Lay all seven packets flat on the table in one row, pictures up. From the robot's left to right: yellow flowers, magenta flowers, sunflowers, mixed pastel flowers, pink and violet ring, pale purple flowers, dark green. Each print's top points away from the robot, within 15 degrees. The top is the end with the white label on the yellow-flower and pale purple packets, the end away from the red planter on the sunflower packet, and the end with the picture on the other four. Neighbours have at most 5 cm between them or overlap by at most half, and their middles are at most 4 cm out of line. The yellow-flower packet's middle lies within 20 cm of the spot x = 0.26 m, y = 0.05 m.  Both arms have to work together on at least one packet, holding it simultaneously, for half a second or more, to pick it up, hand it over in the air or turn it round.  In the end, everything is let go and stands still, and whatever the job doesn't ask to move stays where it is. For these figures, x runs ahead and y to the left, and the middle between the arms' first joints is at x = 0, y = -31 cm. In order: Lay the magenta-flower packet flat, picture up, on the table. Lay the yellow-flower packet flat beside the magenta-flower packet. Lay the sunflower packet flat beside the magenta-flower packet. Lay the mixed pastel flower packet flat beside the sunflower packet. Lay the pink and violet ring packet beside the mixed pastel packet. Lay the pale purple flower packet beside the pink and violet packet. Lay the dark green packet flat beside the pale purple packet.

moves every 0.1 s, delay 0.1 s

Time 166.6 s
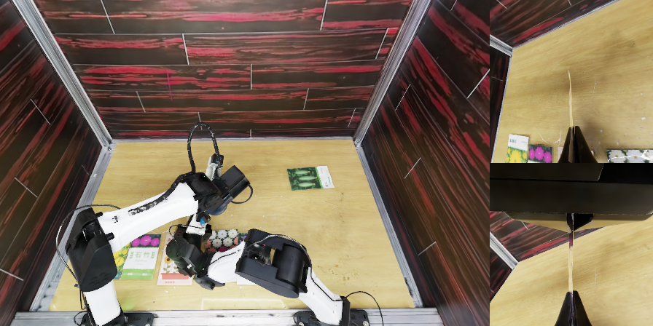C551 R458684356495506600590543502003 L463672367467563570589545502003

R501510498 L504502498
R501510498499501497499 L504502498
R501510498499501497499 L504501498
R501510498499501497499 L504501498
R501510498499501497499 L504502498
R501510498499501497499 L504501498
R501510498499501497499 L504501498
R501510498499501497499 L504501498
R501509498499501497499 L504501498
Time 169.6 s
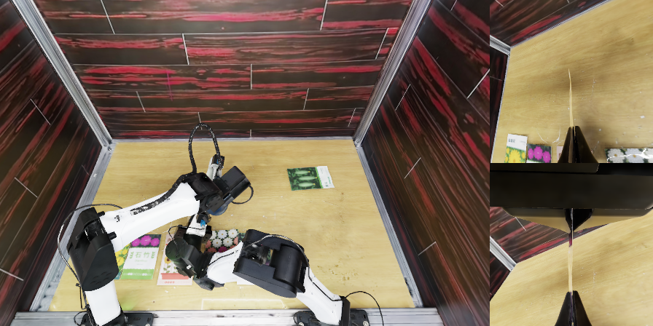C551 R458686356496507600591541500003 L464673367468565569590545500016

L501497499501500499526
R502492500502501504499 L497496502
R502487501503502506499 L495495503
R502487501502502507499 L495495503
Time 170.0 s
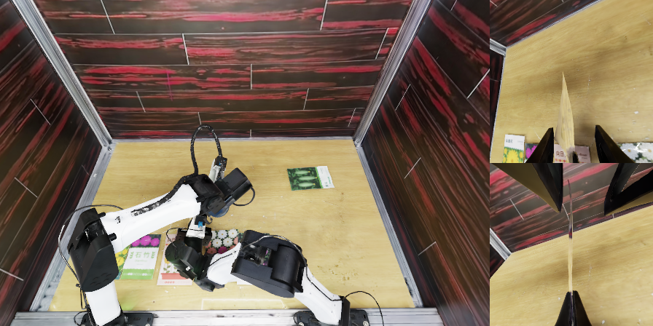C551 R458689356494509599593535502003 L465674365469565569590544498042

R502488501502502507499 L499487494
R502489501502502506499 L502479485
R502489501502502506499 L506471476
R502489501502502506499 L504469471501497501500
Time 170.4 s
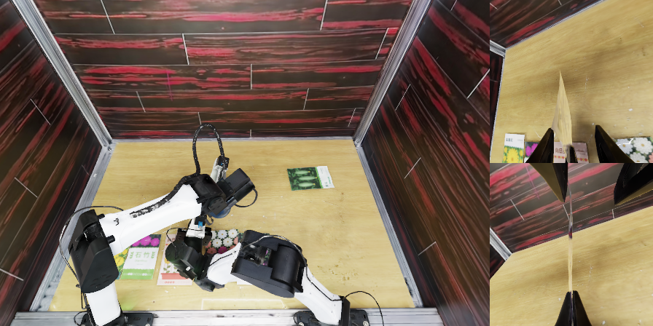C551 R458689356494509599593535502003 L469669362472566570591542496042

R502489501502502507499 L484479486501492502500
R502489501502502507499 L465491502501487504500
R502489501502502506499 L448501515500483505500
R502489501502502506499 L442500522501482505500
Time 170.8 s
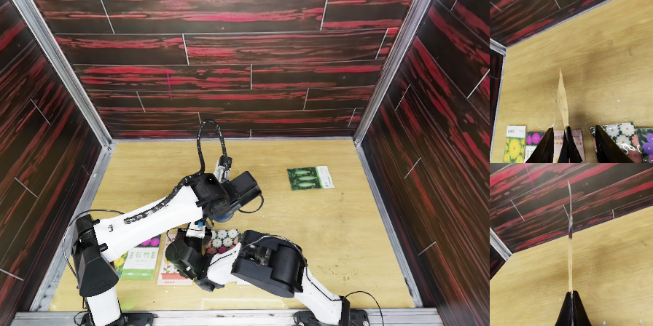C551 R458689356494509599593536502003 L467664359470567568591541500042

R502490501502502506499 L447499519502484504500
R503490501502502506499 L449498517502485504500
R502490501502502505499 L449497517502485503500
R503491501502502505499 L451497516502485503500
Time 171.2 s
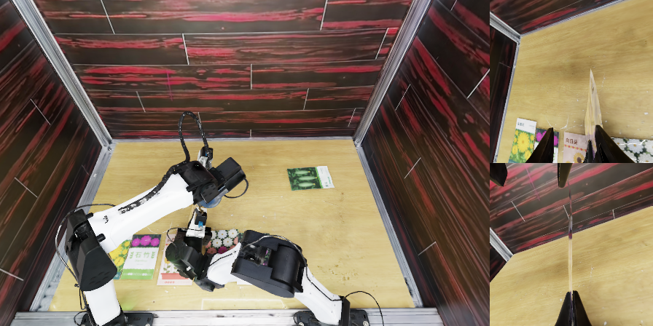C551 R458689356494509599593537502003 L456664364461567563590542511042

R503491501501502505499 L449498516502485504500
R503491501501502505499 L449498516502485504500
R503492501501502504499 L452498514502486504500
R510487513499501500499 L453498514502486504500
